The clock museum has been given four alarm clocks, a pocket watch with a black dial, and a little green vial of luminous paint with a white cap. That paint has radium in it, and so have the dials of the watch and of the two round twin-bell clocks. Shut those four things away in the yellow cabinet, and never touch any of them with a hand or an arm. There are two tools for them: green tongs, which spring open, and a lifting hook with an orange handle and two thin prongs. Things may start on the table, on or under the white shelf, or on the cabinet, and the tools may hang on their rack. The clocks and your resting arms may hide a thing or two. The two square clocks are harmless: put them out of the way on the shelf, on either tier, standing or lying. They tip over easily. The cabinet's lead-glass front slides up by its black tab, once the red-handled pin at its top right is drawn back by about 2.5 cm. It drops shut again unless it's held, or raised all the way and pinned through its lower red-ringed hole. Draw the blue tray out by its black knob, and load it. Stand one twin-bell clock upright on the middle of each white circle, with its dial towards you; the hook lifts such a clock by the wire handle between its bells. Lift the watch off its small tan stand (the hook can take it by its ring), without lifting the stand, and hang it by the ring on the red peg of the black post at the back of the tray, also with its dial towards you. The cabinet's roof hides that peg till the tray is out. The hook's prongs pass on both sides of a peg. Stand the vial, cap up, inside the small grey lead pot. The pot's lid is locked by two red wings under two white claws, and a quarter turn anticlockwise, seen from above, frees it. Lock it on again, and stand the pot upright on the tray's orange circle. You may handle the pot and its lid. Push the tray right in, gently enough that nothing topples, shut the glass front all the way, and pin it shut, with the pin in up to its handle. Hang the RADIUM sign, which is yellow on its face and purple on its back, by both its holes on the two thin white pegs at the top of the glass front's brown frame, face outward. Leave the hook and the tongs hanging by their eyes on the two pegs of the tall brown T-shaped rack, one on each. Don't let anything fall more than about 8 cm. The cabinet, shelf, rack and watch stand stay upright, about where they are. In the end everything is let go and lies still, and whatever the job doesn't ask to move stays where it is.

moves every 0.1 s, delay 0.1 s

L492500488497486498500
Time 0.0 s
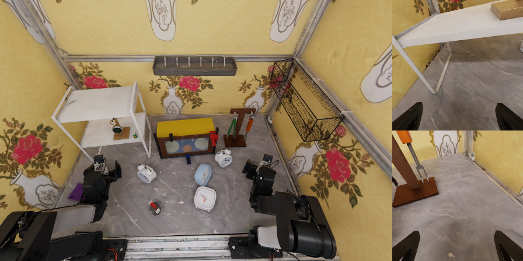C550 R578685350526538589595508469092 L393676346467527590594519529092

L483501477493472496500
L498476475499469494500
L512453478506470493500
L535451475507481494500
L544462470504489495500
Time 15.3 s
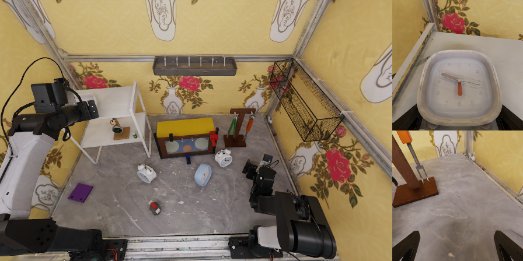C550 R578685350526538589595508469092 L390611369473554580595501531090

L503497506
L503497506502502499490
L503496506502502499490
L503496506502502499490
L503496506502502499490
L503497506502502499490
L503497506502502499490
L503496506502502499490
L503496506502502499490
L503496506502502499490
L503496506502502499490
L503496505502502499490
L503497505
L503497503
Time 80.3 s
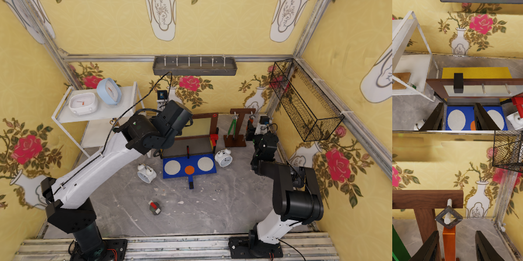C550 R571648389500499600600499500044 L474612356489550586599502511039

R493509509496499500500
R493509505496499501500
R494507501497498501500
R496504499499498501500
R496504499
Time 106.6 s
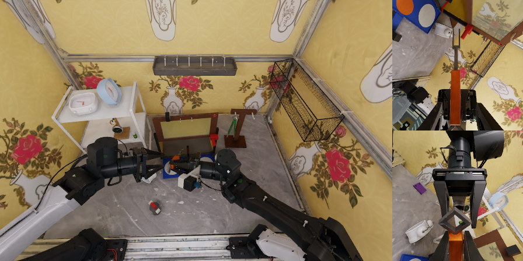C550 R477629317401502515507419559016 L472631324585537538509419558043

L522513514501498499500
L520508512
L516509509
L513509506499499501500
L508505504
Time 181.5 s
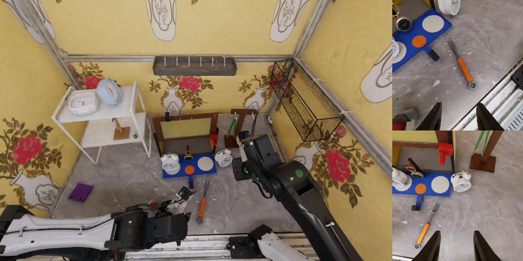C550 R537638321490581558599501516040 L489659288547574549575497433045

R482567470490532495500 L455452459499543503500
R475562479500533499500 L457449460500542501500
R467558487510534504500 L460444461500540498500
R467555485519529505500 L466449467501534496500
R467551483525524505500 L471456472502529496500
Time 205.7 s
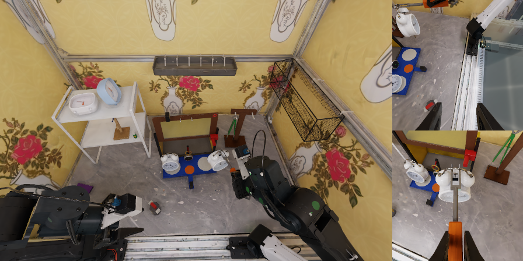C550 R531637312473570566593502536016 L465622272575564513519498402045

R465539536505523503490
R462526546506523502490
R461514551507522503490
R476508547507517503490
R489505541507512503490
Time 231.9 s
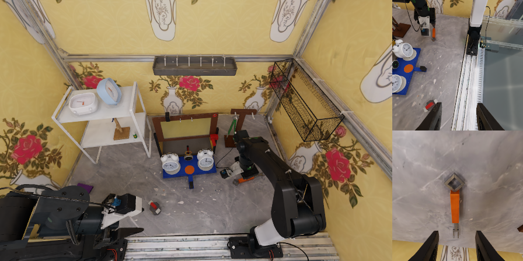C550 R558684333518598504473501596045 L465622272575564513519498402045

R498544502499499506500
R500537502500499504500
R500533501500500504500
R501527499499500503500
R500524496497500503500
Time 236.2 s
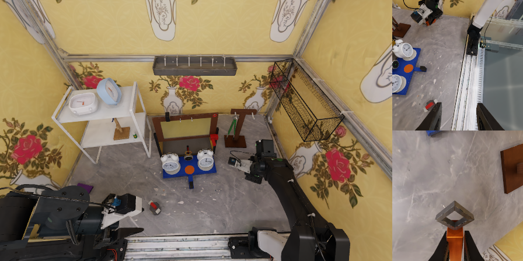C550 R560676337493590543538463585016 L465622272575564513519498402045

R505451558536524532490
R506445559538523532490
R508446559537523532490
R509447559537523532490
R511445557538525531490
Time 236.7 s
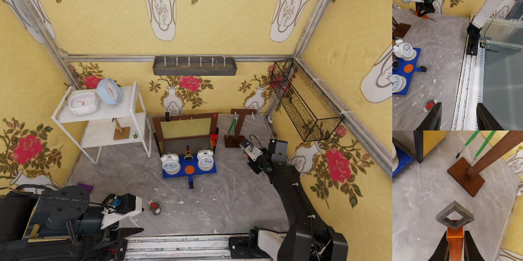C550 R564668352485569571576463553016 L465622272575564513519498402045

R513443555539526530490
R514440551539527529490
R515436549540527529490
R510442544537523526490
R506449539533519524490
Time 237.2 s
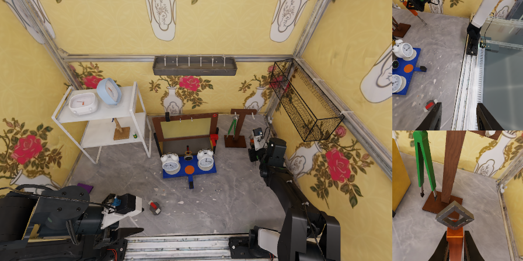C550 R569662366494544589597483515016 L465622272575564513519498402045

R503451532529514518490
R501449527526510513490
R501450519524506507490
R502451515522504503490
R502454510519502501490
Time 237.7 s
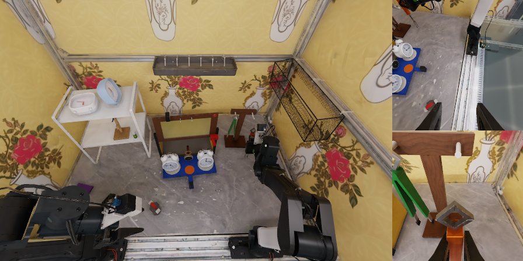C550 R569659374501533594600500499016 L465622272575564513519498402045

R501458506517501500490
R500460506517501500490
R500460506516501500490
R500460506516501499490
R500460506517501499490
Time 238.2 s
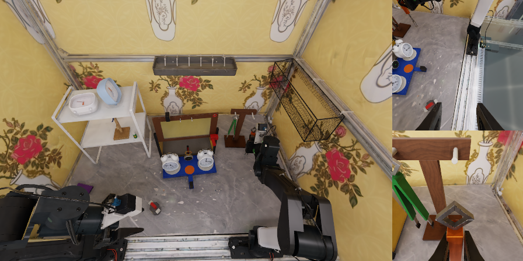C550 R569659374502532595600501498016 L465622272575564513519498402045

R500460506516501499490
R500460506516501499490
R500460506516501499490
R500460506516501499490
R500460506517501499490
R500461506516500499490
R499464506515500499490
R499469506513500499490
R499470506513500499490
R499470506513500499490
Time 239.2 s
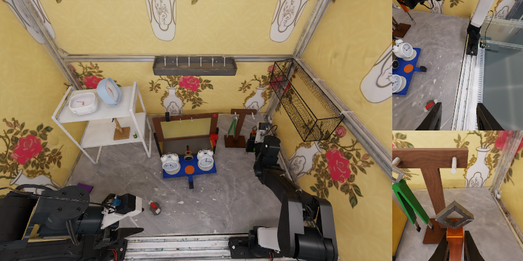C550 R570656374503529596600501497016 L465622272575564513519498402045

R499470506513500499490
R499470506513500499490
R499471506513500499490
R499472505512500499490
R500476504510500499490
R501479503509500499490
R500481503508500499490
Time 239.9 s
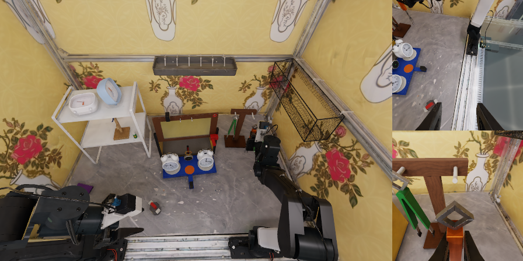C550 R569654375503525597600501497016 L465622272575564513519498402045

R500481503508500499490
R501481503508500499490
R501481503508500499490
R500481503508500499490
R500481503508500499490
R500481503508500499490
R501481503508500499490
R500481503508500499490
R500483503507500499490
R500485503506500499490
R500486503506500499490
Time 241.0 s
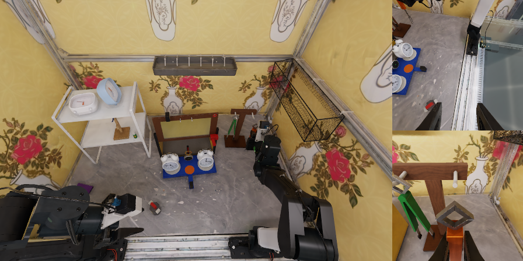C550 R569652375503523597600501497016 L465622272575564513519498402045

R500487503506500499490
R501486503506500499490
R501487503506500499490
R500488502505500499490
R500488502505500499490
R500488502505500499490
R500488502505500500490
R500488502505500500490
R499488510506499500490
R498487518507499500490
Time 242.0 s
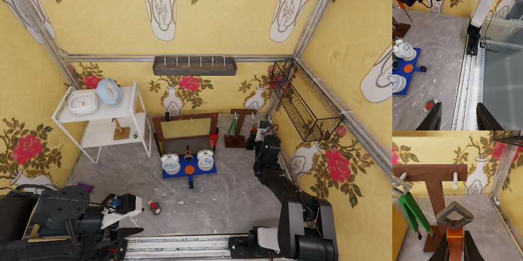C550 R569652375503522597600501497016 L465622272575564513519498402045

R499488524507499499490
R500490527507500499490
R501491523506500499490
R501491520506501500490
R501490515505500500490
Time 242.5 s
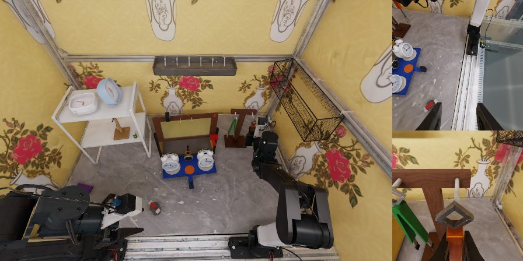C550 R569652381502521598600501497016 L465622272575564513519498402045

R501489511505500500490
R502490506504500499490
R502491502504500499490
R502491502503500499490
R502491502503500499490
R502491502504500499490
R502491502504500499490
R502492502503500499490
R502491502503500499490
R502491502503500499490
R502491502504500499490
R502491502503500499490
R502491502503500499490
R502491502503500499490
R502491502503500499490
R502491502503500499490
R502497503504499500490
R502502504504498500490
R502502504504498500490
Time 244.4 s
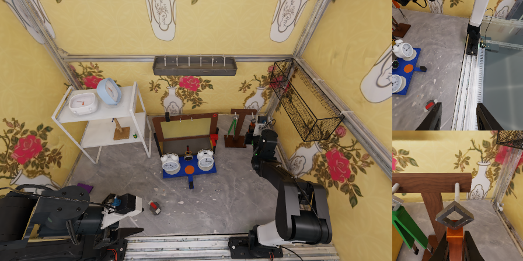C550 R569651383502519598600501497016 L465622272575564513519498402045

R502506503
R502504501501500500490
R501500500501501500490
hold
hold
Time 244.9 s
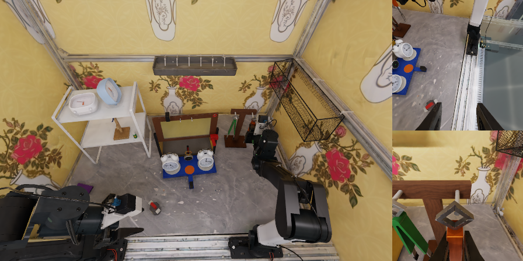C550 R569649384502516599600501498016 L465622272575564513519498402045

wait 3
R502508500499501500490
R503515501498502500490
R503516500
R502517500497501500490
R500511499
R498503499498499500490
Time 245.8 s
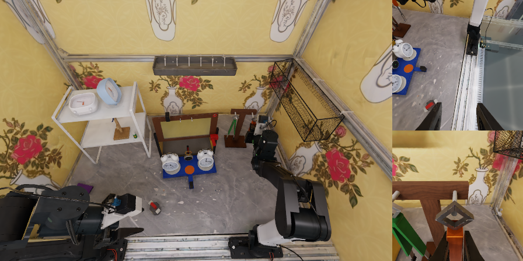C550 R570649384503515599600501497016 L465622272575564513519498402045

R499502499
R499503499
R499503499
R498503499
R498503499
R498503499
R499503499
R499503499
R498503499
R498503499
R498503499
R499503499
R498503499
R499505498
R499507498496499501490
R499507498496499501490
R499507498496500501490
R499503499498500500490
R499500499500499500490
hold
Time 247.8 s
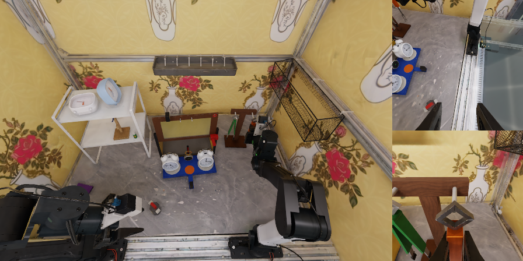C550 R570651384503517599600501497016 L465622272575564513519498402045

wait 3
R499503505499499500490
R500507511498499500490
R499505516499499500490
R498503520501499500490
R498503520
R499502519
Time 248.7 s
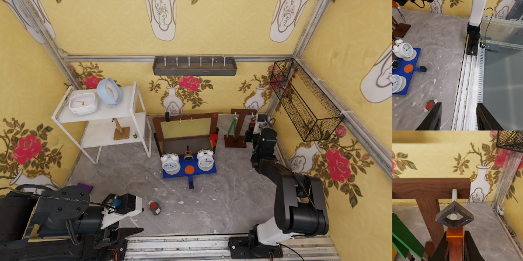C550 R570652387503517599600501497016 L465622272575564513519498402045

R499510512500500500490
R498519506498500500490
R498518503
R498517502
R499510501498500500490
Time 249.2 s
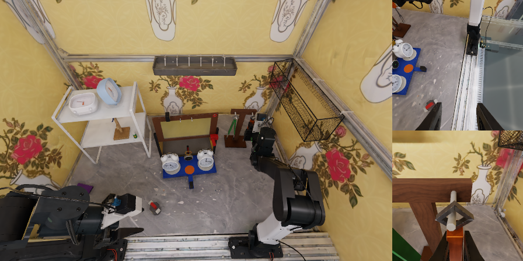C550 R570653390503516599600501497016 L465622272575564513519498402045

R500503500499500500490
R500503500
R500503500
R500503500
R500503500
R500503500
R500503500
R500503500
R499503500
R499503500
R499503500
R499503500
R499503500
R499503500
R499503500499500500514
R499502500
R500502500
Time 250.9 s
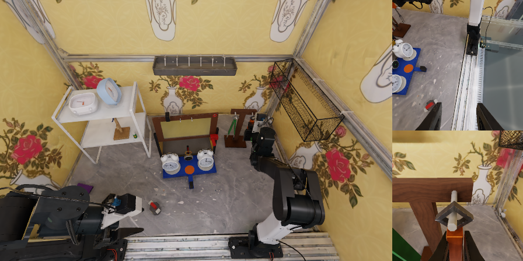C550 R570653390502515599600501498023 L465622272575564513519498402045

R501504499498500500489
R500505499498500500488
R501506499497500500493
R501506499
R501507499
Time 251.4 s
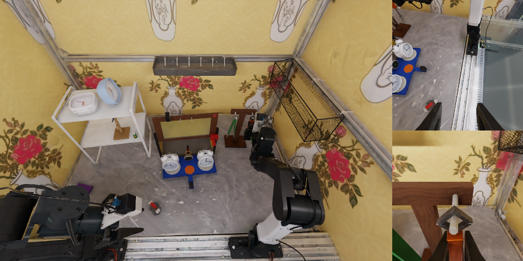C550 R570652390502514599600501498017 L465622272575564513519498402045

R501507499
R501507499
R501506499
R501507499
R501506499
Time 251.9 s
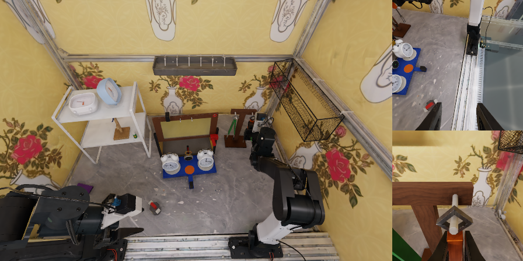C550 R570652390502514599600501498017 L465622272575564513519498402045

R501506499
R501506499497501501505
R501507499497501501505
R501507499497500501521
R500506499497500500518
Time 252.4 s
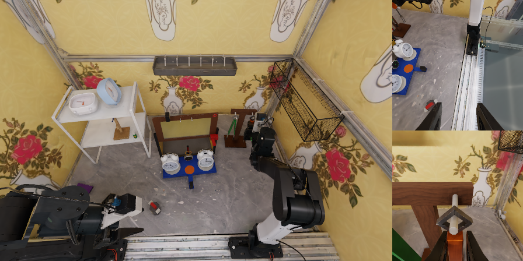C550 R570652390502514599600501498026 L465622272575564513519498402045

R500506499497500500510
R501506499
R501507499
R501507499
R501507499
R501507499
R501507499
R501506499
R501506499
R501505499
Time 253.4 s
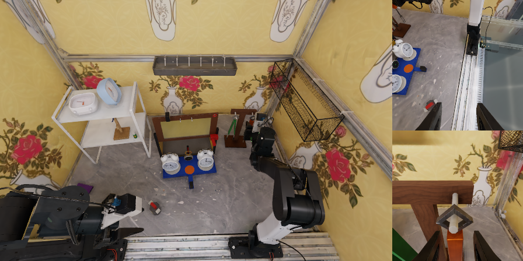C550 R570652390502515599600501498040 L465622272575564513519498402045

R501503500
R501503500
R501503500
R501502500
R501502500
R501502500
R501502500
R501502500
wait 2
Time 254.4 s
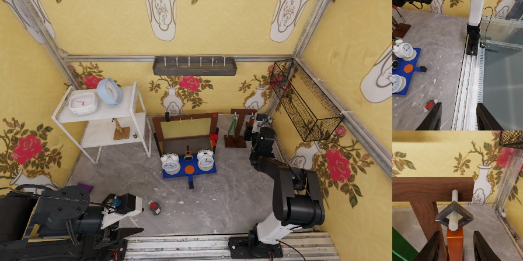C550 R570653390502516599600501498040 L465622272575564513519498402045

hold
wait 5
R499501488500499501500
R498501477499499501500
R497503464
R497506457
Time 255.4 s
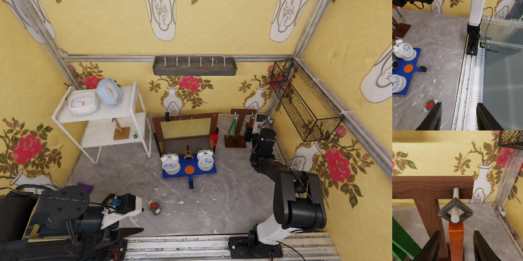C550 R569652387502516599600501498040 L465622272575564513519498402045

R482502467510504501500
R467497479522508501500
R452511491519505500505
R450522495514502500505
R470520496508503500500
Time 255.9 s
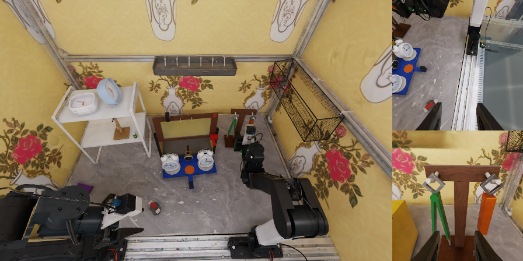C550 R554656378500506600600499500043 L465622272575564513519498402045

R483515495506503500500
R496505495505504500500
R501502495504503500500
R503499496502503501500
R503497497502502501500
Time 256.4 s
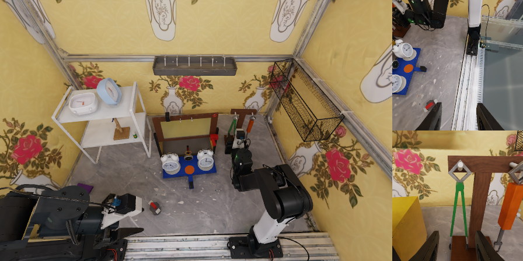C550 R547660378501500600600500499044 L465622272575564513519498402045

R503500497
R502500497
R501500497
R501500497
R502500497
R501500497
R501500497
R501500497
R501500497
R501500497
R501500497
R501501498
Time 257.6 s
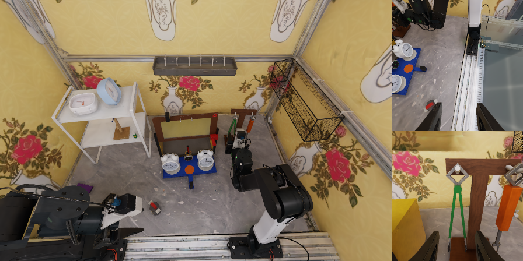C550 R548659378502499600600500498044 L465622272575564513519498402045

R500502498
R500503498
R500504498
R500510508496499500500
R500517518494498500500
R500516527494498500500
R501516531494498500500
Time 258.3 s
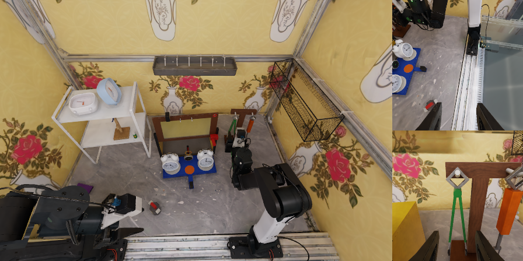C550 R548658380502498600600500498044 L465622272575564513519498402045

R503514527495499500500
R502513523495499501500
R502513519496499501500
R502513517496499501500
R503513512496500500500
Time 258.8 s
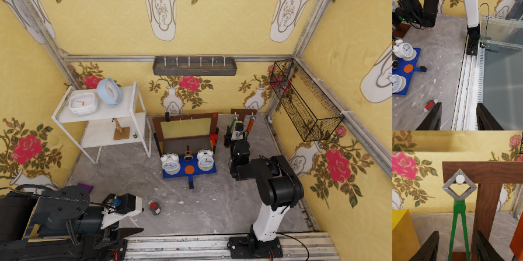C550 R548658389502498600600500498044 L465622272575564513519498402045

R502513508496500500500
R502506503497500500500
R502500501499501501500
R502500501
R502500501
R502500502
R502500501
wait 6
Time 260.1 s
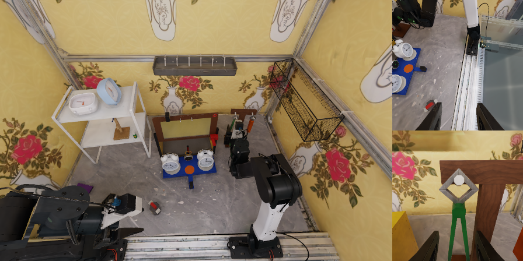C550 R548659391502499600600501498044 L465622272575564513519498402045

R501498501
R501497501
R501497501
hold
hold
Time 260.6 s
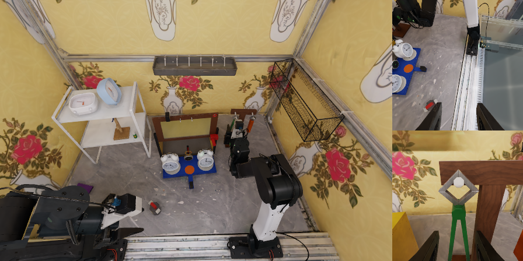C550 R548658391502499600600501498044 L465622272575564513519498402045

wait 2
R501501500500500499494
R501501500500500499494
R500501500500500499488
R500501500500500499488
R500501500500500499488
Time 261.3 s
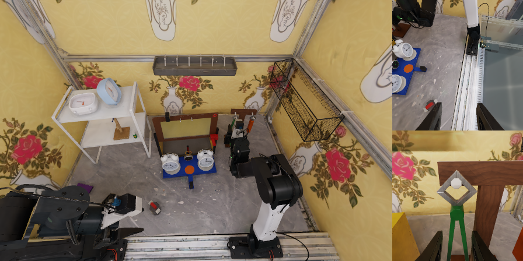C550 R548658391503499600600501497032 L465622272575564513519498402045

R499501500500500499488
R499501500500500499488
R500501500500500500488
R500501500500500500490
R500501500500500500492
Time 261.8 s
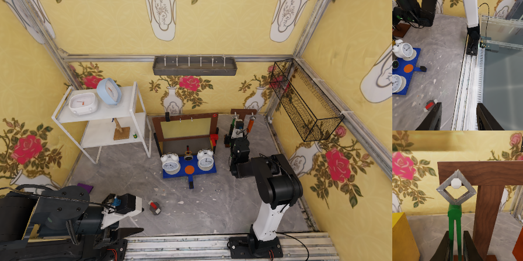C550 R548658391503499600600501497013 L465622272575564513519498402045

R500501500500500499494
R499501500500500499495
R500501500500500500495
R500501500500500500504
hold
